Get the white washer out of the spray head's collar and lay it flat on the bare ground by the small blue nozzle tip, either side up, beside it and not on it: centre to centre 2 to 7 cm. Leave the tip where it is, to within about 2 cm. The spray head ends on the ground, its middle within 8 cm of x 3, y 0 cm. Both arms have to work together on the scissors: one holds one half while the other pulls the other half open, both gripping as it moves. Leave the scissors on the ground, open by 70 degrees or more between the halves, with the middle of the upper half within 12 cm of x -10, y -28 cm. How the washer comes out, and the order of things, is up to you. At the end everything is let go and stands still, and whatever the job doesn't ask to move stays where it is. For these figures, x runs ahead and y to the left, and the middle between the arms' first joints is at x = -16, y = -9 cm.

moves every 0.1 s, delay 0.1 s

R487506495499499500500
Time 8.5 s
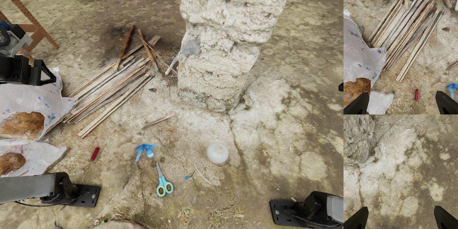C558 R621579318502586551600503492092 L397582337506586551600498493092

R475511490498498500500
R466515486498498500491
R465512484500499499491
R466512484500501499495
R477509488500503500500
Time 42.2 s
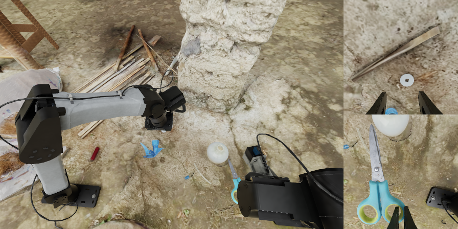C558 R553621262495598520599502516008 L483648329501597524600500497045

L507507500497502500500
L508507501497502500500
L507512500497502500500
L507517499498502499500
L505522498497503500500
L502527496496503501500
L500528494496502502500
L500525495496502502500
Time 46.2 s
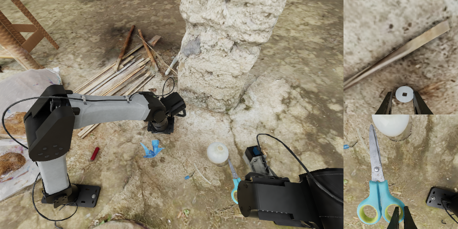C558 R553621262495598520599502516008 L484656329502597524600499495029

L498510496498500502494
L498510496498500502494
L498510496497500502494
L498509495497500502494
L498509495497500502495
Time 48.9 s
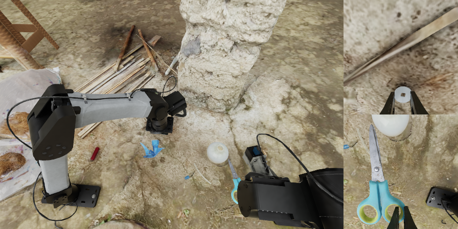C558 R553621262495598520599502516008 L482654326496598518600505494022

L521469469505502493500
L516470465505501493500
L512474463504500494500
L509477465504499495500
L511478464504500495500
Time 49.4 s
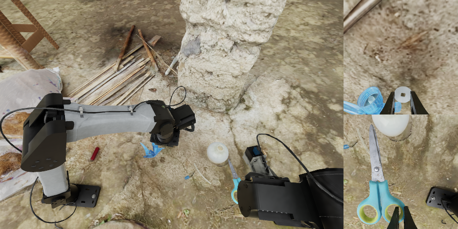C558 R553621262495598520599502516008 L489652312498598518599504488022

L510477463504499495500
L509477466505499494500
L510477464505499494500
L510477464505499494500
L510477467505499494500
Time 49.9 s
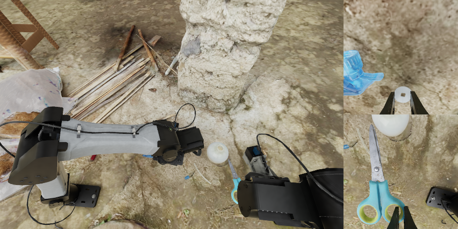C558 R553621262495598520599502516008 L493653296499598518599504484022

L509478466504499494500
L510478465504499494500
L510478467504499494500
L511483468504499494500
L512487473504498493500
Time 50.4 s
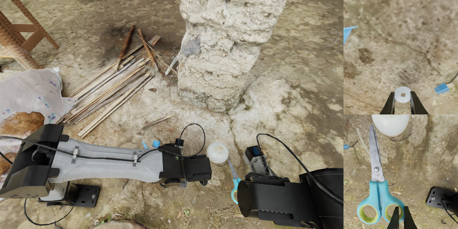C558 R553621262495598520599502516008 L495653280499598519598505480022

L512489478504498494500
L509496487503498495500
L509501495503498495500
L507503499503498495500
L502503499503498497500
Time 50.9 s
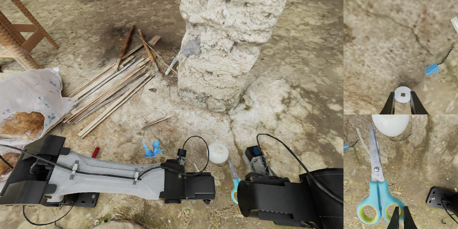C558 R553621262495598520599502516008 L498654273502598519598502479022

L499503499503498499500
L500502499503499498500
L501503499503499498500
L500506499503499499500
L499508499
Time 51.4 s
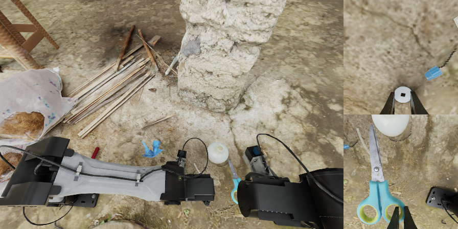C558 R553621262495598520599502516008 L498656273503598520598501480022

L499507499
L498507499
L497507499
L497507499
L497507499
L497507499
L497507499
L497507499
L497507499
L497507499
L497507499
L497507499
L497507499
L497507499501499500519
L497507499501499500519
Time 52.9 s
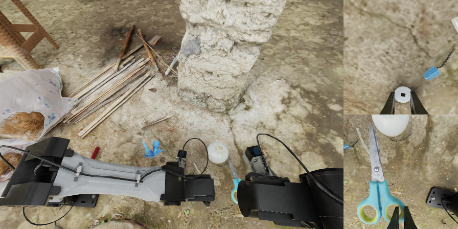C558 R553621262495598520599502516008 L499656273504598521598500480026

L497507498501499500511
L500500500500500500500
L500500500
hold
hold
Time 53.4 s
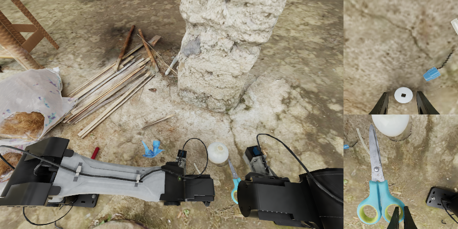C558 R553621262495598520599502516008 L499656273504598522598500480040

hold
hold
hold
hold
L500490499500500496500
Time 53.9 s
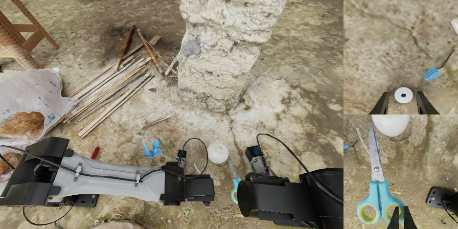C558 R553621262495598520599502516008 L499656273504598522598500480040

L501481498499499492500
L502468496498498486500
L506455493498498480500
L512451492497497474500
L516452491497496470500
L514461490497495471505
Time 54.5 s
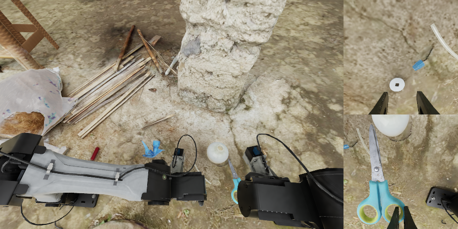C558 R553621262495598520599502516008 L501650272522595519596481481040

L513468488497495473505
L513469486497496473505
L513467487497496473500
L513466488497495473500
L514465489497495472500
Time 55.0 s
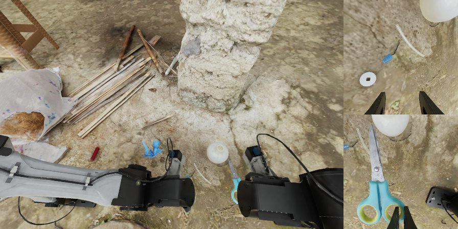C558 R553621262495598520599502516008 L510644268554582517584447486047

L513466490497494473506
L511467491497494473506
L511466491497494473505
L510466492497494473500
L511466492497494473500
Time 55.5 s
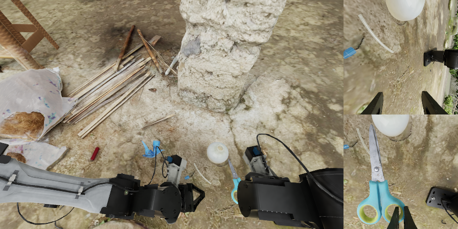C558 R553621262495598520599502516008 L518637263580558516560420492054

L511469492496494474500
L511475492496494476505
L510484493497494478505
L510487494497494478505
L511488496497494478500
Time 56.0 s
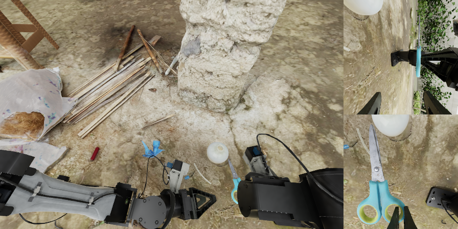C558 R553621262495598520599502516008 L526627260595526518527404497059

L517490499497495485500
L521492501498497491500
L526482501498498491500
L521472499498498490500
L518474501498498491500
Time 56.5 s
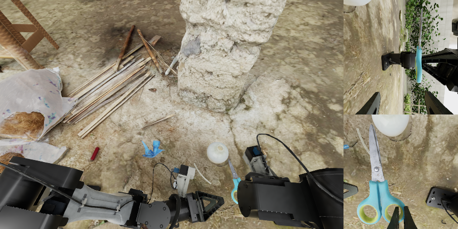C558 R553621262495598520599502516008 L534628258597510521511401500061

L517476503498498492500
L518478505498498492500
L516478506498498492500
L514477505498499492500
L514477503498499493500
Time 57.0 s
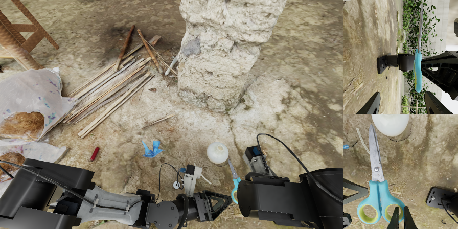C558 R553621262495598520599502516008 L538628259597507522508400500061

L514477503498499493500
L514477502498499493500
L511479502499500493500
L508479502499500494500
L506478501499500494500
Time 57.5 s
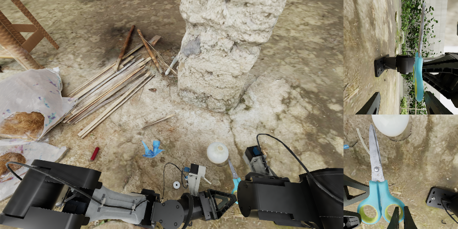C558 R553621262495598520599502516008 L542628260597506523506400501061

L506477501499500494500
L506477500499500494500
L506477500499500494500
L506477500499500494500
L506477501499500494500
L506477501499500494500
L504480501499500495500
L503482500499499495500
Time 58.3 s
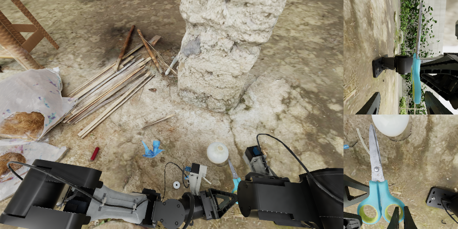C558 R553621262495598520599502516008 L543627260597504523504400501061

L503482500499500495500
L503482500499499496500
L503483500499499496500
L503482501499499496500
L503483500499500496500
L503483500499500496500
L503483500499499496500
L503483500499499496500
L503483500499499496500
L503483500499500496500
L503483500499500496500
L502485500499500496500
L502486501499499497500
L502486501499499497500
L501486501499500497500
L501487500499500497500
L501487500499500497500
L501487501499499497500
L501487501499499497500
L501487501499500497500
L501487500499500497500
L501487500499500497500
L501487501499499497500
L501487501499499497500
L501487500499500497500
L501487500499500497500
L501487500499500497500
L501487500499499497500
L501486500499500497500
L501486500499500497495
L501486500499500497495
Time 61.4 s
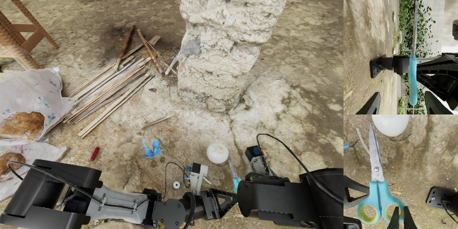C558 R553621262495598520599502516008 L543625260597503523503400501061

L501487500499499497490
L501487500499499497490
L501487500499500497490
L501487500499500497490
L501487500499500497490
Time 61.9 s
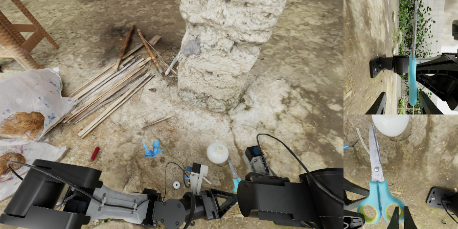C558 R553621262495598520599502516008 L543625260597503523503400501044

L500487500499500497490
L500487500499499497490
L500487500499499497490
L500489500499500498490
L499490500499500498490
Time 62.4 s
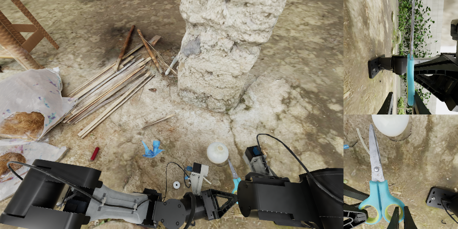C558 R553621262495598520599502516008 L544624260597502523502400501025

L498492500499500498490
L498494501499500499490
L498495500500500500492
L498497501500499500494
L497499501500500501495
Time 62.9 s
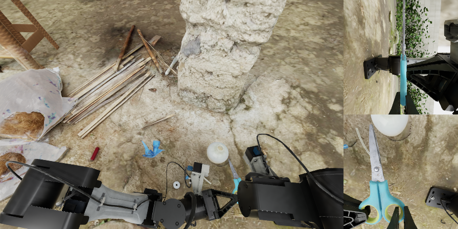C558 R553621262496598520599501516008 L544622260597500523500400501008

L497499501500500501495
L497499501500500501495
L497499501500500501505
L497499501
R502500502500496500493 L497499501
R504500504500491500493 L497499501
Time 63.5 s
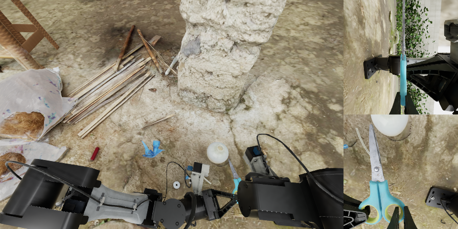C558 R553621262495598520599501516008 L544622260597500523500400501007

R507500506500483499493 L498499501
R510501509500476499493 L498500501
R510501511500473499493 L498501501
R510501511500471499493 L498501500
R509501511500471499493 L498501499
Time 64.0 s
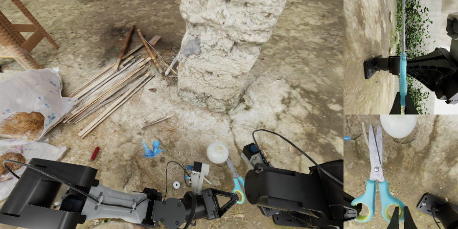C558 R555620265492598519594502534008 L544622260597501523500400501007

R508502511500470499493 L498501499
R507502512500470500492 L498501499
R507502512500470500492 L498501498
R506502512500470500492 L499501498
R504501512500469499492 L499501497
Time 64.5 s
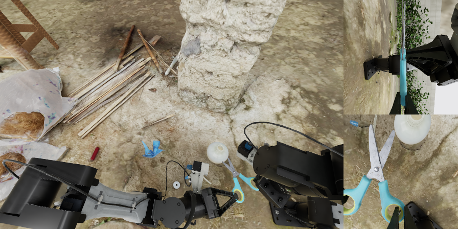C558 R558620270485598514577502564008 L544622261597501523500400502007

R503502512500469499492 L499501497
R502502512500469500492 L499502497
R500502512500469500492 L499502497
R499501512499469500492 L499502497
R497501512499469500492 L499501497
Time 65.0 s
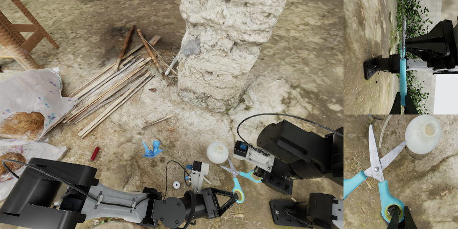C558 R559621276481598507547503588008 L544622261597501523500400502007

R496500513500469500492 L499501498
R495499512500470500492 L499501498
R494499510500473500492 L499501497
R494499509500476500492 L499500497
R494498508500478501492 L500499497
